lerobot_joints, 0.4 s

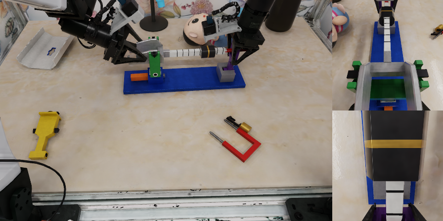R joints 16 124 106 -70 -10 -77, 404 -162 85, 0 18 -98, 100 4 0, 40. L joints -10 115 81 -36 58 67, 393 91 115, 4 -86 -51, -100 -4 0, 56. Camera -111 36 481, 63 -1 -77, -2 -100 -1
{"right_j1.pos": 15.6, "right_j2.pos": 123.5, "right_j3.pos": 106.2, "right_j4.pos": -70.3, "right_j5.pos": -10.2, "right_j6.pos": -76.6, "right_grip.pos": 42, "left_j1.pos": -10.2, "left_j2.pos": 114.6, "left_j3.pos": 80.8, "left_j4.pos": -36.1, "left_j5.pos": 57.9, "left_j6.pos": 66.7, "left_grip.pos": 60}

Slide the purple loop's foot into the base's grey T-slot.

{"right_j1.pos": 16.3, "right_j2.pos": 123.8, "right_j3.pos": 106.5, "right_j4.pos": -70.1, "right_j5.pos": -10.9, "right_j6.pos": -76.5, "right_grip.pos": 27, "left_j1.pos": -10.2, "left_j2.pos": 114.6, "left_j3.pos": 80.8, "left_j4.pos": -36.1, "left_j5.pos": 57.9, "left_j6.pos": 66.7, "left_grip.pos": 44}
